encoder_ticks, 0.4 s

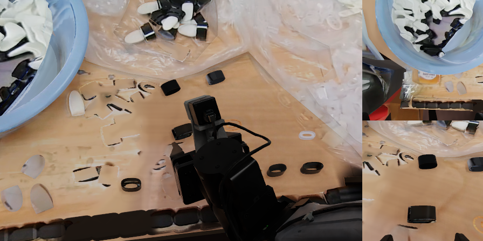R joints 36 86 14 39 19 12, 292 -77 43, 82 20 -54, 24 -97 1, 55. L joints 13 77 98 -85 6 11, 274 282 310, 44 2 -90, 3 -100 -1, 92. Camera 2 3 699, 45 -9 -89, -11 -99 4
2459,3030,2208,2487,2267,2180,55,2199,2929,3168,1084,2112,2172,92

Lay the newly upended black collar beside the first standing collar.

2442,3153,2243,2581,2247,2165,56,2199,2929,3168,1084,2112,2172,92
